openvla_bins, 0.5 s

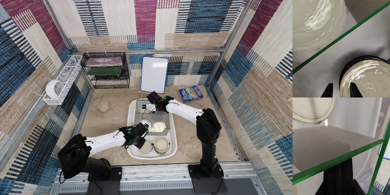R 94 76 923, 6 11 99, 3 -99 10, 27. L -42 295 846, 22 40 89, 79 45 -40, 26. Camera 891, -2 -64 -77

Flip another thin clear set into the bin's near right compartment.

128 129 129 128 128 128 107 128 128 128 130 128 128 0
